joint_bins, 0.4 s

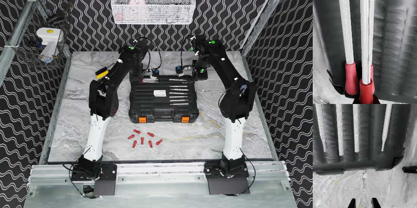R joints 16 124 122 -80 2 -74, 433 -188 155, 12 2 -99, 99 -1 12, 17. L joints -23 137 130 -74 -4 68, 463 117 106, 17 1 -99, -99 2 -17, 10. Camera -148 40 944, 48 -2 -88, -2 -100 2

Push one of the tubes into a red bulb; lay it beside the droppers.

128 128 128 128 128 128 46 128 128 122 133 128 128 0
